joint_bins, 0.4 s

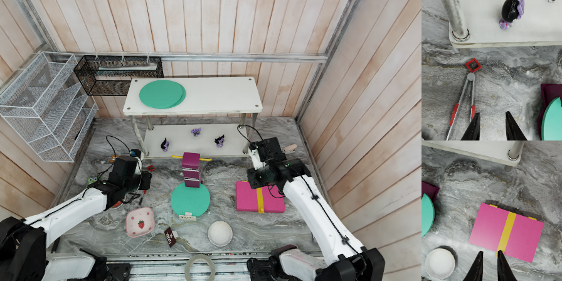R joints 15 67 61 -57 1 1, 270 -237 191, 44 10 -89, 24 -97 1, 17. L joints -21 76 39 -10 -3 -18, 329 181 107, 64 -21 -74, -11 -98 18, 27. Camera -118 -57 882, 63 -2 -78, -2 -100 1

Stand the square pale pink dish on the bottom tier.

128 128 128 128 128 128 48 144 104 126 84 150 129 74
